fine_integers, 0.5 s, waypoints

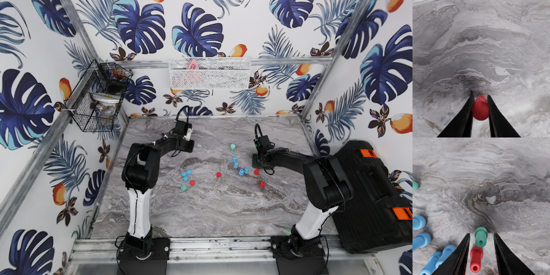R 376 -224 38, 42 -5 -91, -15 -99 -1, 40. L 491 151 43, 49 -17 -86, -29 -96 2, 25. Camera -130 45 881, 63 0 -77, -1 -100 -2
37611,-22356,3750,30373,-2248,6763,4031,49133,15134,4338,29037,-4241,8056,2502

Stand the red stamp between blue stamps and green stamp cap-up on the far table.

37847,-22255,2741,30380,-2275,6966,4042,49213,15382,3744,29208,-4282,7991,1911
